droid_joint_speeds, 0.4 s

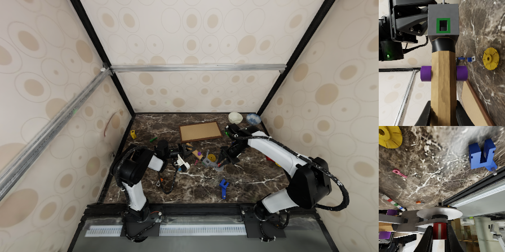R joints 25 91 72 -73 -34 85, 206 -104 156, -26 51 -82, -88 -48 -1, 15. L joints -21 108 31 70 59 96, 298 38 138, 17 -98 -5, -1 5 -100, 28. Camera -55 64 799, 63 -1 -77, -1 -100 0

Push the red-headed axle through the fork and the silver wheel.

[0.00, -0.01, 0.02, -0.03, 0.00, 0.00, 1.00, 0.00, 0.01, 0.00, 0.00, 0.00, 0.00, 1.00]
